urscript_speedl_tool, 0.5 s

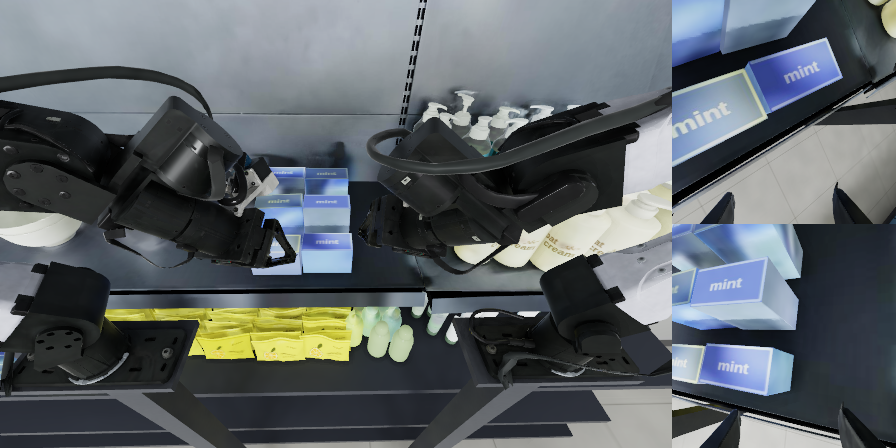R 75 296 312, -36 72 60, 92 37 12, 57. L -87 300 268, 54 78 32, 82 -41 -40, 56. Camera 404, 1 66 75, 100 -1 0

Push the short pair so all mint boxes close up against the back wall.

speedl(in_tool([-0.093, -0.049, 0.053, 0.02, 0.00, 0.13]), a=5) # right
rq_move(101) # right
speedl(in_tool([-0.029, -0.024, 0.035, 0.20, 0.14, -0.27]), a=5) # left
rq_move(101) # left
